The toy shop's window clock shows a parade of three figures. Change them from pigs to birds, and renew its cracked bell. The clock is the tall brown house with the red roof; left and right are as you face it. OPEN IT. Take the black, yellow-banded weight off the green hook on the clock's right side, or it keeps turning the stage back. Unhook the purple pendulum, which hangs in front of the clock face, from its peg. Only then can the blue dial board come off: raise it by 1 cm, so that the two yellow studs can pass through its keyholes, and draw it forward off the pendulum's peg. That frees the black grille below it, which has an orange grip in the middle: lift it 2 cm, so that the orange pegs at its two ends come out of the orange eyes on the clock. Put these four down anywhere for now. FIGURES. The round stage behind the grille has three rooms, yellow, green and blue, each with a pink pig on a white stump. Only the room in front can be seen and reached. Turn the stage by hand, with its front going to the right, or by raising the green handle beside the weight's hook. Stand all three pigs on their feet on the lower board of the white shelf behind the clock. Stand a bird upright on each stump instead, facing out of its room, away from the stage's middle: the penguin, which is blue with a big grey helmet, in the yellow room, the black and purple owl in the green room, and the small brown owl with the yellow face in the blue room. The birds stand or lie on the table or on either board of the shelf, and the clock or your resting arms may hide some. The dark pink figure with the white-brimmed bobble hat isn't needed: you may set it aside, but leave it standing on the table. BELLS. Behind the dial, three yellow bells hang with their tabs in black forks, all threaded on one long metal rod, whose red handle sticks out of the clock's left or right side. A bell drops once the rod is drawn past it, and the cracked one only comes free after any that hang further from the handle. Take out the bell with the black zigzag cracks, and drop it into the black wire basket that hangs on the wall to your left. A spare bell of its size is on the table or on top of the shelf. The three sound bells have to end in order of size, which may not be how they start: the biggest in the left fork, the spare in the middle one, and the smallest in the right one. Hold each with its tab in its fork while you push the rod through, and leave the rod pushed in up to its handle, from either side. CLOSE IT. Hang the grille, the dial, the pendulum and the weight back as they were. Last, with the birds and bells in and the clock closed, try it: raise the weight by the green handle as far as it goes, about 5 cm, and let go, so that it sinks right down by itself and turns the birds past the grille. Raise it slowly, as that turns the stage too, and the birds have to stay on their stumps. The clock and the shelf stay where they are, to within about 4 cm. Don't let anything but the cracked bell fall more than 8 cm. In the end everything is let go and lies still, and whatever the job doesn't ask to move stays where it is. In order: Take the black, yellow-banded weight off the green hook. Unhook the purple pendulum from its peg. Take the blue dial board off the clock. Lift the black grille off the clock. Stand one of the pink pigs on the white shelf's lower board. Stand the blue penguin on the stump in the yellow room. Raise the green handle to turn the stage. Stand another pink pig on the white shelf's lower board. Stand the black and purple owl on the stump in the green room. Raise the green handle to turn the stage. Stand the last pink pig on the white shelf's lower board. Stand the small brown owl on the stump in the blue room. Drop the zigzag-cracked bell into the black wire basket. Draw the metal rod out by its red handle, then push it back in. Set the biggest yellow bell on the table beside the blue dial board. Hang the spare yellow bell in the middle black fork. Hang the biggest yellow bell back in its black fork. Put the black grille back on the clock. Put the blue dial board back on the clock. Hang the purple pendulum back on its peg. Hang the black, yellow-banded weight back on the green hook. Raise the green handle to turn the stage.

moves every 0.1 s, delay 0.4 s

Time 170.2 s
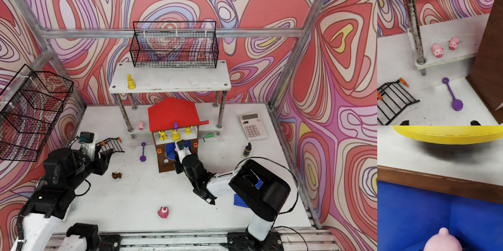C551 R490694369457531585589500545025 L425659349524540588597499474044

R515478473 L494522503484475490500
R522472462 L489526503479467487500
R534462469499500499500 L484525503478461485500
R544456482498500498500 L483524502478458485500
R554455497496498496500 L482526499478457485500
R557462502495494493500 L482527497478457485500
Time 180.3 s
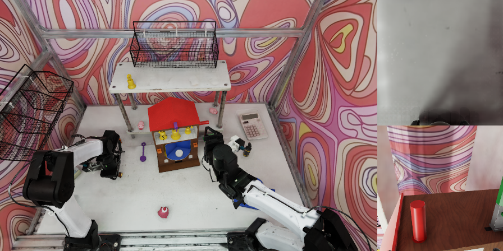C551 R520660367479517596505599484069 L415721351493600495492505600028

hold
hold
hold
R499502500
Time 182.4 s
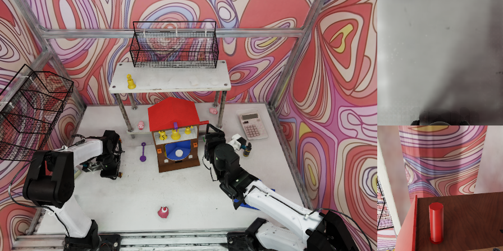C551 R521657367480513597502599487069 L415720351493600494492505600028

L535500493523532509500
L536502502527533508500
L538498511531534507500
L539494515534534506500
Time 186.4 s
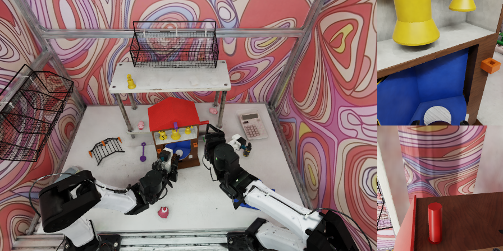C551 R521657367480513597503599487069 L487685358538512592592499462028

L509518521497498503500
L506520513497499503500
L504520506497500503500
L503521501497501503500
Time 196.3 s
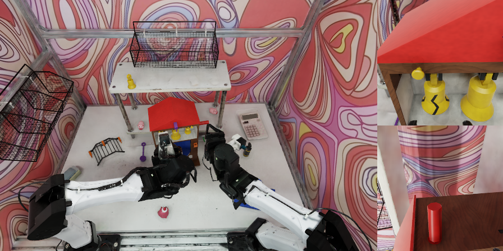C551 R521657367480513597503599487070 L479661358482517597598500519032

R494499519 L494502521
R493497526 L493504527
R492487528503500502500 L496508528
R493479528506500503500 L501513525499504502500
R493478527506500503500 L503517525499504504500
R495480519506500503500 L506519518498504505500
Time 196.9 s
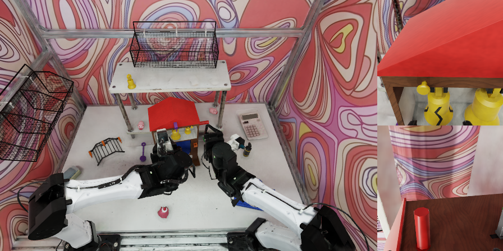C551 R520661370481518597505598483070 L476659362479516596598497522032

R496482511505500503500 L506517512498504504500
R497482505505500503500 L504517510498503503500
R498483504505500503500 L504518510498503502500
R498484504504500503500 L504518510498503501500
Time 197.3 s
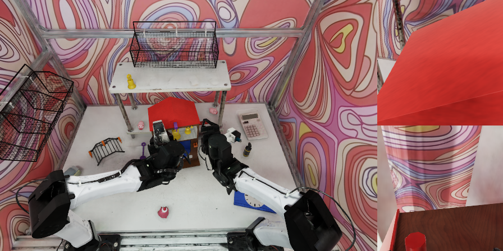C551 R518661378481518597505598483070 L474658369479515597597496522032

R498484504504500502500 L504518510498503501500
R499487504503500502500 L504518510497503501500
R500492502 L504518510497503501500
R501498501 L504518510497503501500
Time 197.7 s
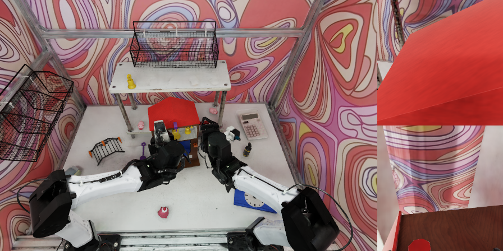C551 R518660379481517597505599484070 L474658369479514597598497522032

L504518510497503501500
L504518510497503501500
L504518510497503501500
L504518510497503501500
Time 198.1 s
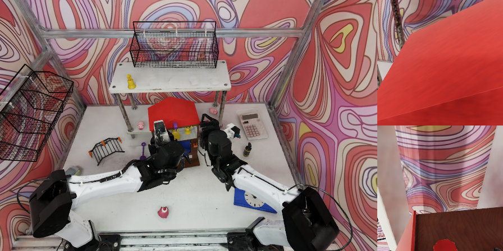C551 R517657380480513597503599487070 L474658369479514597598497522032

L504517507497503501500
L505517503497503501500
L506516500497503502500
L506516498497502502500
L506516497497502502500
L507515494497503502500
L507515492497503503500
L506514493497503503500
L506514493497502503500
L504513494497502503500
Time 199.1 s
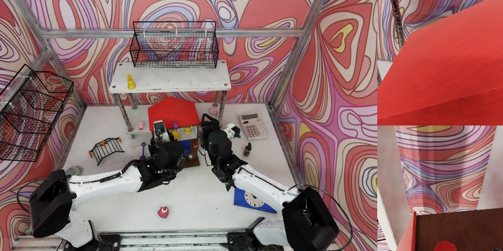C551 R517657380481513597503599487070 L474658369479514597598496522032

L503512495498502503500
L504511496498502503500
L504510496498502503500
L503510497498502502500
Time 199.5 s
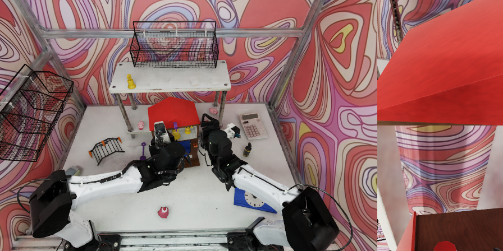C551 R517657380481513597503599487070 L475659368480515597598496521032

L502509498
L501507499
L502505500
L502503500
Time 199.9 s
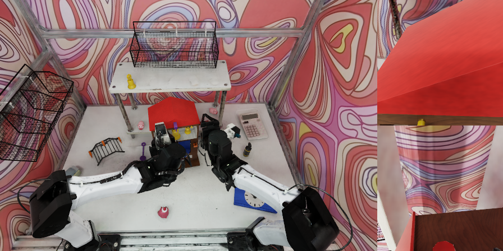C551 R517657380481513597503599487070 L475660367480515597598497520032

L502503500
L501503500
L501502500
L500502501
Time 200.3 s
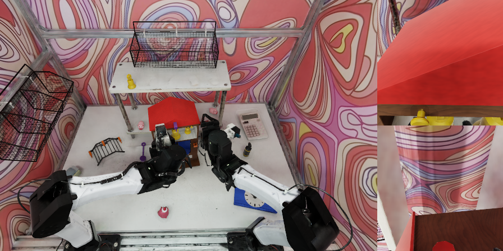C551 R517657380481513597503599487070 L475661367481516597598498520032

hold
hold
L500501503
L499502506
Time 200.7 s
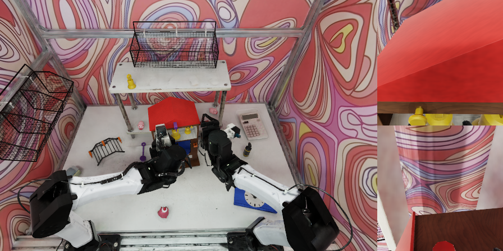C551 R517657380481513597503599487070 L476661367481517597598498519032

L498502508
L498500509
L497499511
L496498512
L496498512
L497498512
L497496510
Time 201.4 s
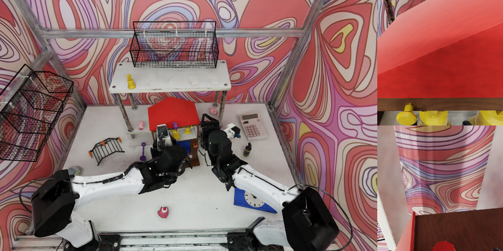C551 R517657380481513597503599487070 L476663368482517597598499518032

L498496507
L498495505
L498495505
L498495505
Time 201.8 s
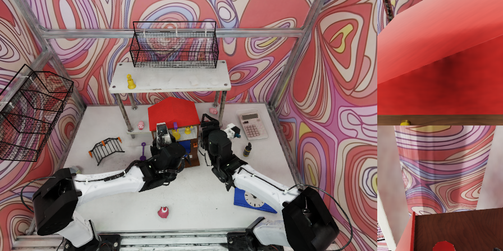C551 R517657380481513597503599487070 L476664370482518597598499518032

L498495505
L498495504
L499496503
L500497501
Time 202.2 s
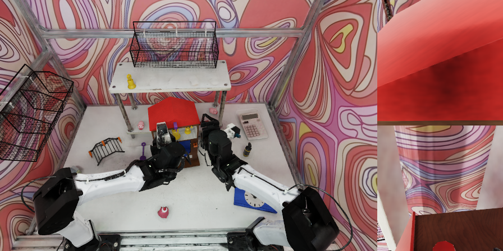C551 R517657380481513597503599487070 L476664371482518597598499518032

L501497501
L501498501
L500498500
L500498500
